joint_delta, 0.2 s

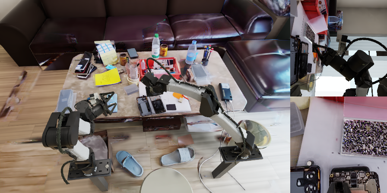R joints 52 150 142 -56 26 40, 426 28 83, 59 5 -81, 10 -99 1, 11. L joints -2 83 13 69 48 -91, 311 263 177, 64 -77 -1, 2 1 100, 92. Camera -296 152 901, 64 -7 -76, -10 -99 0

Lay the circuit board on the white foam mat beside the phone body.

R499499502504505501489 L500500500500500500501
